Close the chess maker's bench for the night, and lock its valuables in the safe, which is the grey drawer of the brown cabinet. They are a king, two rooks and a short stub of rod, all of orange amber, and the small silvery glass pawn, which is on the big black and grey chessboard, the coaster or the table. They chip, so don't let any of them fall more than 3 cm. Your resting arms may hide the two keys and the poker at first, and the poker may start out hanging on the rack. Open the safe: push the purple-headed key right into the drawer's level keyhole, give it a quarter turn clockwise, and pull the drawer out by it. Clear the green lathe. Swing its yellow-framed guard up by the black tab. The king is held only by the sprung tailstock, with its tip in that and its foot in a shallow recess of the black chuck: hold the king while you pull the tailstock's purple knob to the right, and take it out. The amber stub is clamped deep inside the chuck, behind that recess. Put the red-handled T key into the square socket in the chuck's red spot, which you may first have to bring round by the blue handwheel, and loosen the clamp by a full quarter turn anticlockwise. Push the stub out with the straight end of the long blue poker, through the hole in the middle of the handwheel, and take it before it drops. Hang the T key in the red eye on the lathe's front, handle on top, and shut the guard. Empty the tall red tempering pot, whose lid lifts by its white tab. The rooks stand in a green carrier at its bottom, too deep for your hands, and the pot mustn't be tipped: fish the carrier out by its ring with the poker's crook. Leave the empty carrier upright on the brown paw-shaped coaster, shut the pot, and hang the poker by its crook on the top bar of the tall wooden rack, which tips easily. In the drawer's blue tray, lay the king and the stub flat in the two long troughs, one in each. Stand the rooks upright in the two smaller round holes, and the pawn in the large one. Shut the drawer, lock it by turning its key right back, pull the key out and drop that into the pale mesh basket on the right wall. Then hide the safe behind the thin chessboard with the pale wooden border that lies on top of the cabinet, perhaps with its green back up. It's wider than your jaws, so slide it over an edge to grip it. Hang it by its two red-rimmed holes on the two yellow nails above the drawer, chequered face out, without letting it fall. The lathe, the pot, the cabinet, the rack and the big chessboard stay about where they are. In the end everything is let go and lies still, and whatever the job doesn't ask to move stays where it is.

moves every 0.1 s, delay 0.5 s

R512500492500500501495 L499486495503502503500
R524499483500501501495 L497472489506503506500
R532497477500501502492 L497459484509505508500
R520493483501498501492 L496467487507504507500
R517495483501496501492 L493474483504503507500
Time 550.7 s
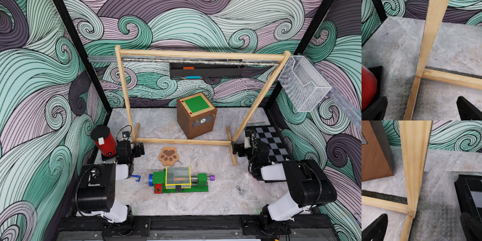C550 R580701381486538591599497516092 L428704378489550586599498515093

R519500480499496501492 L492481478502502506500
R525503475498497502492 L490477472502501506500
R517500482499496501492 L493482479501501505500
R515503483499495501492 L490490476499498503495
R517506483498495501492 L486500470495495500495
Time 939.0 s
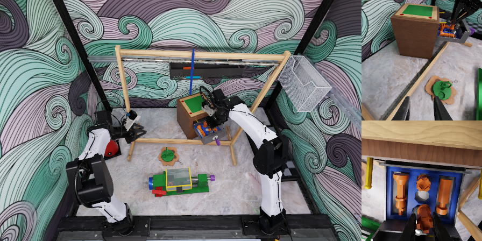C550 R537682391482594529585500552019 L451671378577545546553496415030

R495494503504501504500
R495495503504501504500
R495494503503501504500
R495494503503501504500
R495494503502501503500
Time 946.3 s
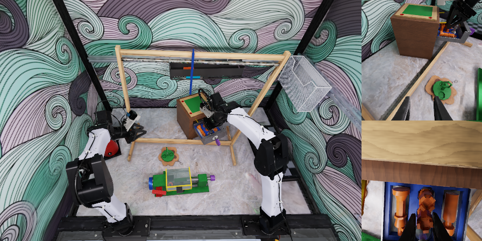C550 R534686394478591535586501551019 L451671378577545546553496415030

R499495501
R500495502
R502481498
R504468493
R506458484502503501500
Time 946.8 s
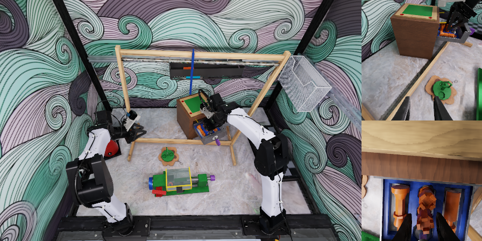C550 R534687393479592534586501551029 L451671378577545546553496415030

R508455476503505501500
R508466466504511502500
R506478461505515502500
R502494464504515502500
R501499470508516504500
R503501473513518505500
R503501482512515505500
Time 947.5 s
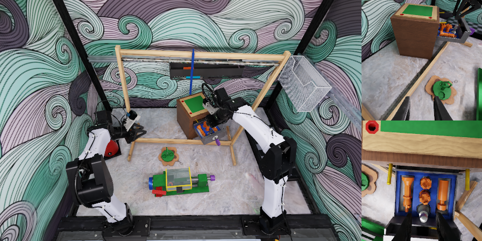C550 R536671388477589540588501548029 L451671378577545546553496415030

R501499487517512507500
R502502492522509510500
R504513488524505510500
R501510491526502511500
R498504500529500513500
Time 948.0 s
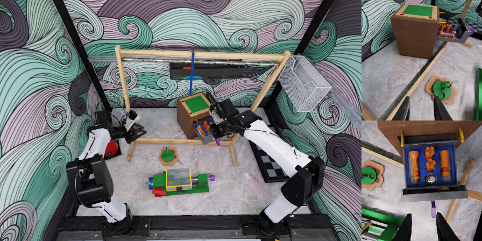C550 R538669370481586547593500536029 L451671378577545546553496415030

R496504503530497513500
R497505504531496512500
R497504504531495511500
R499502506532494512500
R501499508532494512500
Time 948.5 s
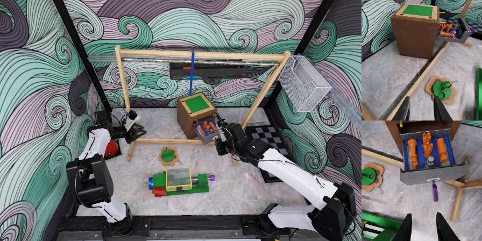C550 R542675359477572565595501532029 L451671378577545546553496415030

R499491509526495510500
R498484512523497509500
R498483514520497509500
R501494511516498507500
R503499508513498505500
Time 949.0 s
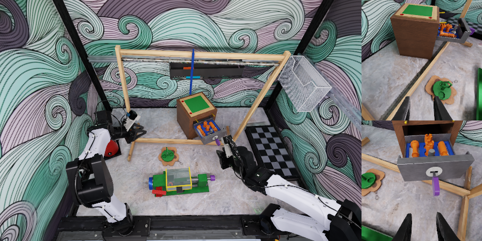C550 R546687355465546582592500539029 L451671378577545546553496415030

R501496506512497505500
R501495505511498505500
R502497505510498504500
R501499504509498503500
R502499503508498503500
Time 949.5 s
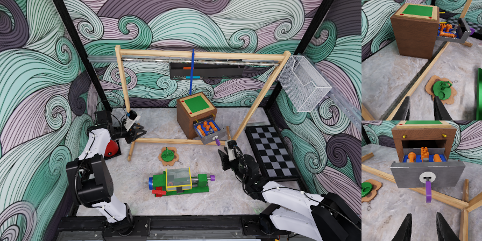C550 R548687359462529588592499540029 L451671378577545546553496415030

R500496500507498503500
R499495499505498503500
R499496498504499502500
hold
R500502498
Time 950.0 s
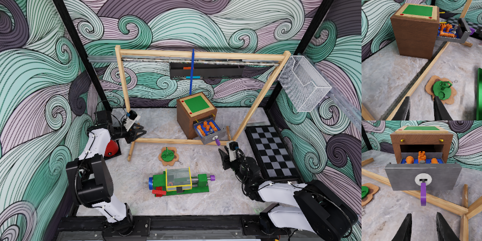C550 R549689361461521590591498541029 L451671378577545546553496415030

R500503499
hold
hold
hold
hold
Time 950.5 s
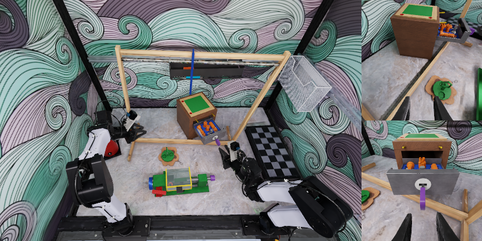C550 R549687362459515590591498541029 L451671378577545546553496415030

R500502500
R500502500
hold
hold
R497502506
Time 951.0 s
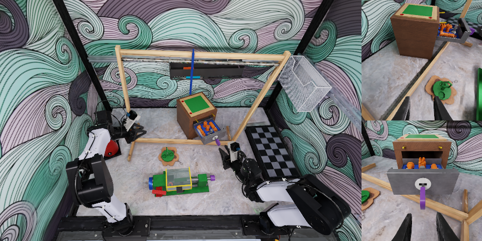C550 R549687362459514590591498541029 L451671378577545546553496415030

R494502513501501500500
R492500518
R491491520505501502500
R493484518507501504500
R495485513506501503500
R495486512505501503500
R495486512505501503500
R495489513505501503500
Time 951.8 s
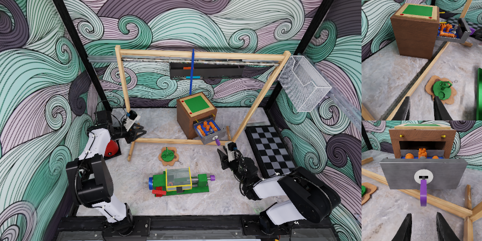C550 R547692365460519590591498542029 L451671378577545546553496415030

R495491513504502502500
R495490513504502502500
R496488511504502502500
R499489509504502502500
R500491506503502502500
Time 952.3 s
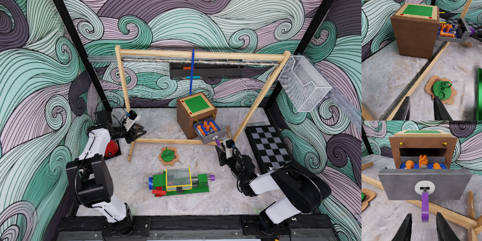C550 R546691368459515590591498542029 L451671378577545546553496415030

R501492506502502501500
R501492506502502501500
R501492506502502501500
R500494504502502501471
R501496502501501501471
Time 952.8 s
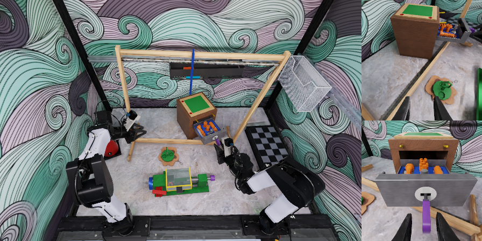C550 R544690370459513590591498541029 L451671378577545546553496415030

R501498501501501500489
R501500501500501500494
R500500500500500500494
R500500501500500500494
hold
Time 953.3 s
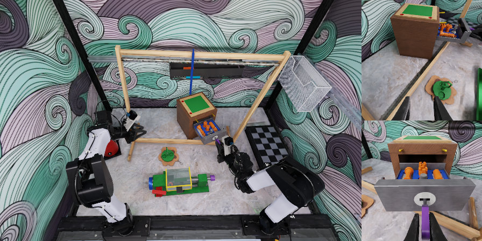C550 R544689371460511591591498541009 L451671378577545546553496415030

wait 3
R497499506495499498494
R494497513490498497494
R491496518487497496494
R491496519486496496494
R489497522490497498494
R487498525493497500493
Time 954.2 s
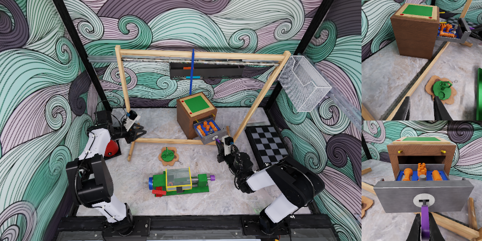C550 R544688372461511591592498540007 L451671378577545546553496415030

R486498529497498501493
R485497532499499502493
R485497531
R486496529499499503493
R489496520499499503493
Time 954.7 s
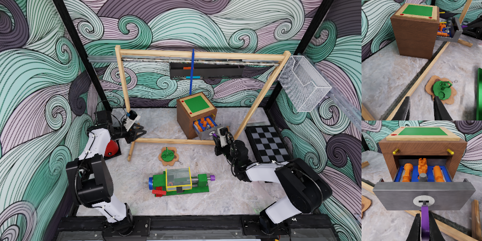C550 R541687380460525588591498542007 L451671378577545546553496415030

R491496517499499503493
R492496516
R492496517
R494496512
R496496510
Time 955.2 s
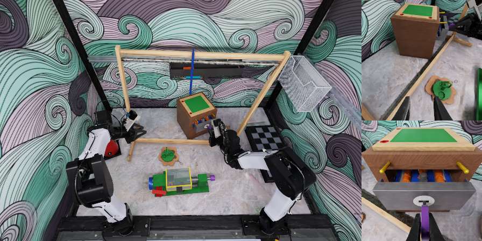C550 R535687392459527587590499543007 L451671378577545546553496415030

R496496509
R495496510
R495496510
R495496510
R495496510
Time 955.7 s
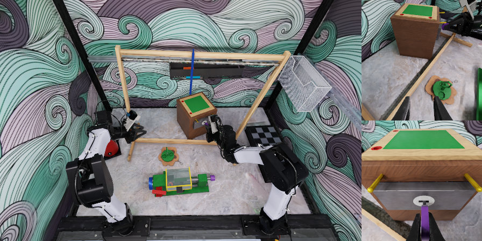C550 R532687398459528587591499542007 L451671378577545546553496415030

R497496507
R497496506
R497496506
R497496506
R497496506
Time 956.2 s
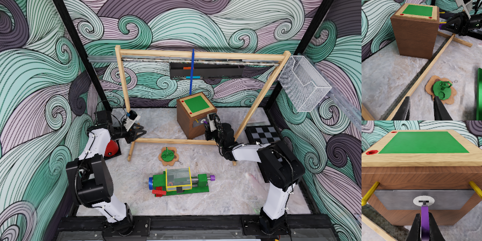C550 R531687401459528587591499543007 L451671378577545546553496415030

R497496506
R497496506
R497496506
R497496506
R497496506
R497496506
R497495506
R497496506
R497496506
R497496506
R497496506
R497496506
R497496506504500495493
R498496505508500488493
R497496505511500481493
R500496506513501477493
R500495506514502475493
R500495506514502474493
R501495506515502473493
R501495507515502473493
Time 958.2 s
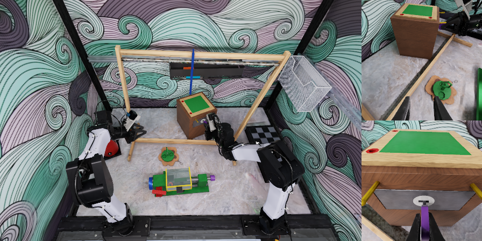C550 R531687401460528588590491543007 L451671378577545546553496415030

R501495507515502473493
R501495507516502473493
R500495506516501473493
R500495506516500474493
R500495506516500474493
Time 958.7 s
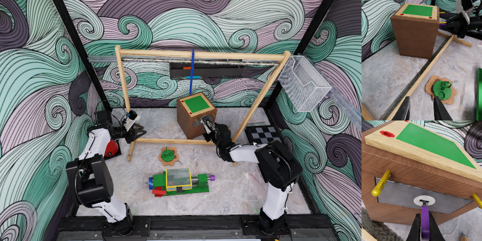C550 R531687401468527591582461541007 L451671378577545546553496415030

R500495506516500475493
R500495506516500474493
R501495506515500474493
R501494506515500474493
R501494506515499475493
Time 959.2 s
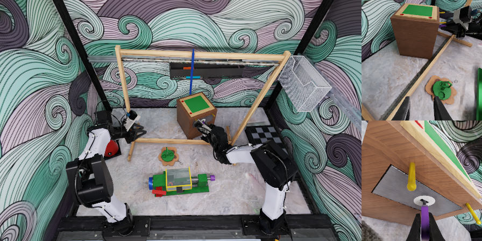C550 R531687401478522595561427531007 L451671378577545546553496415030

R501494506515499475493
R501494506515499474493
R501493506515499474493
R501494506515499474493
R501493506515499474493
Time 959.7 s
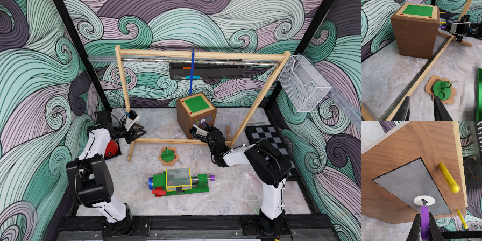C550 R531687401483514598536409519007 L451671378577545546553496415030

R501493506515500473493
R501493506514500474493
R501493506514500475493
R501493505507499490493
R501493505500498504493
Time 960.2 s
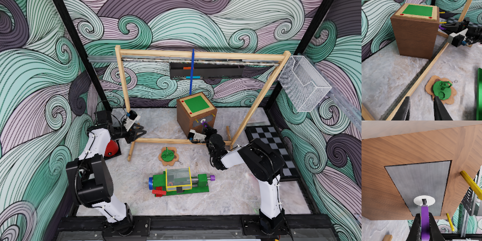C550 R531687401485504599505400505007 L451671378577545546553496415030

R502493504495498512494
R502493503492498519494
R502493503493498516494
R502494504496498511493
R502493503498499507493
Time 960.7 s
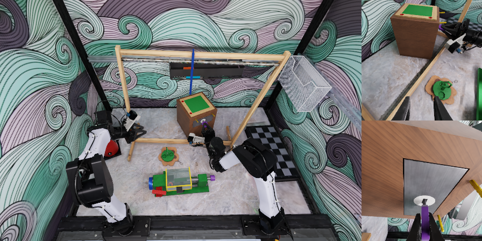C550 R531687401486496599483402494007 L451671378577545546553496415030

R502493503499499505493
R504493498499499504493
R506494494499499503493
R508494490
R509495486
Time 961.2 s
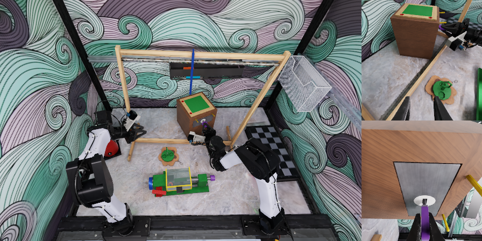C550 R531687401486500599495400499007 L451671378577545546553496415030

R508496486
R507495489
R506495490
R507495489
R508495487
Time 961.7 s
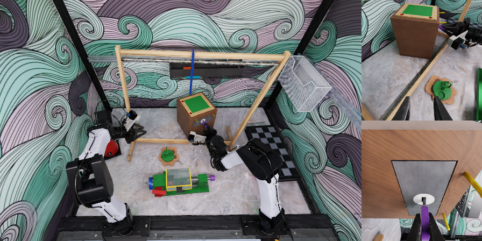C550 R532687400484502599497400501007 L451671378577545546553496415030

R507495487
R505494490
R504493492502501502493
R503493494502501502493
R503494494502500502493
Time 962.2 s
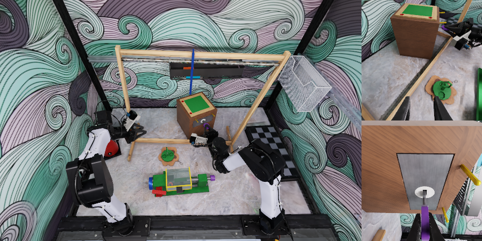C550 R533687397483502599497400502007 L451671378577545546553496415030

R503494494
R503494494
R502494495
R501495497
R500498499
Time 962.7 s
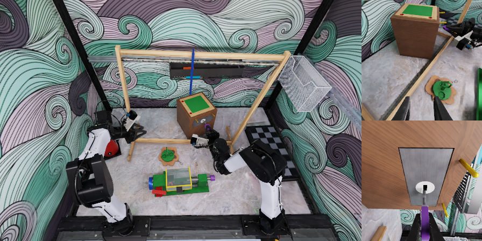C550 R535687396484502599497400502007 L451671378577545546553496415030

hold
hold
R500502500
R500502500
R501502500
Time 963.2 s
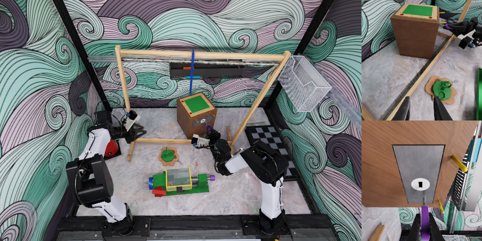C550 R536685395484500599499400500007 L451671378577545546553496415030

R500502500
R500502500
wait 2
R507501487499501501493
R514500474499502502493
R516497471
R516485470502504506493
R518479471503506509493
R522477467502508511493
R516482477502506509493
R519484479501507510493
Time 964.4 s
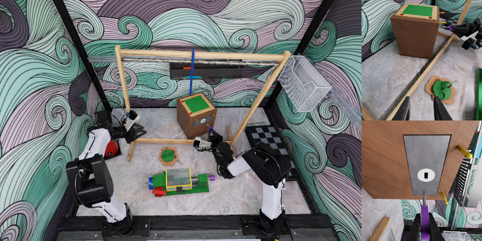C550 R540688388486504599498400504007 L451671378577545546553496415030

R522488478499508510493
R526487472498509511493
R519491480498506509493
R527488482497507512493
R536487482496508514493
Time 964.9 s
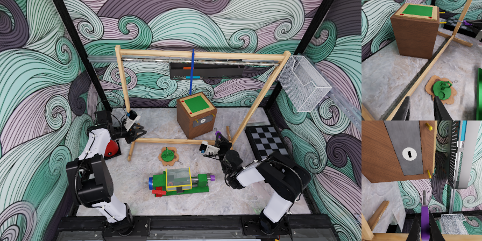C550 R547680378493499600508400500007 L451671378577545546553496415030

R547477484497509519493
R551473491498509522493
R550479499496507521493
R544483503494504521493
R539479506495501522493
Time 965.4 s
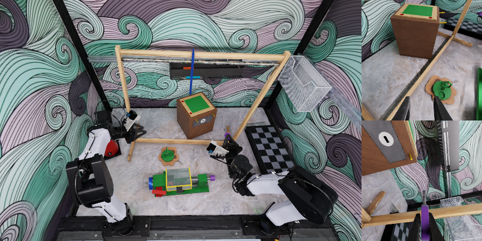C550 R558670368503496600526404496007 L451671378577545546553496415030

R536474506496499523493
R535474506497498524493
R534474506497498524493
R534473506497497525493
R534472506498497526493
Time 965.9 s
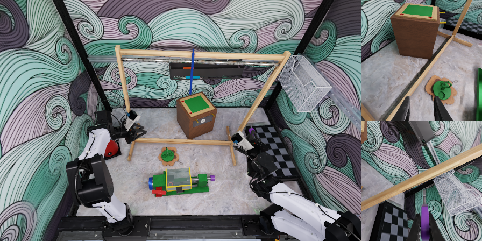C550 R581654364520493598551416483007 L451671378577545546553496415030

R535470506499497527493
R534471506499497527493
R534470511500497528493
R535473516499497528493
R535474526499497528493
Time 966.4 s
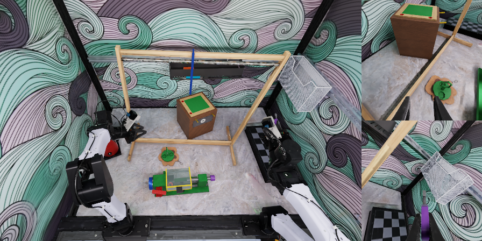C550 R602639364532496595572436473007 L451671378577545546553496415030

R535472532499497528493
R527478537499497524493
R521484536499497520493
R514488532499498516493
R511492524498498512493
